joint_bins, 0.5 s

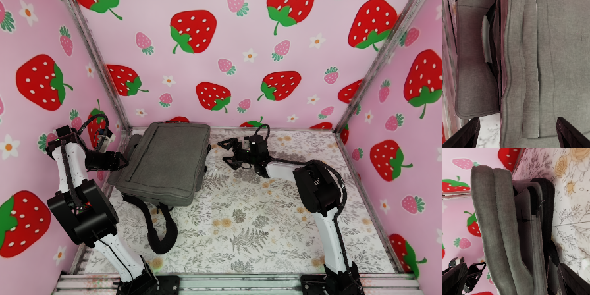R joints 28 134 89 25 -32 81, 512 57 109, 46 83 -30, -18 -25 -95, 90. L joints 34 108 100 -68 30 36, 386 465 187, 46 -30 -84, -17 -95 26, 74. Camera -115 84 879, 65 -2 -76, -1 -100 2

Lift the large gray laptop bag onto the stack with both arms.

127 125 125 126 126 127 247 129 127 128 126 129 130 204
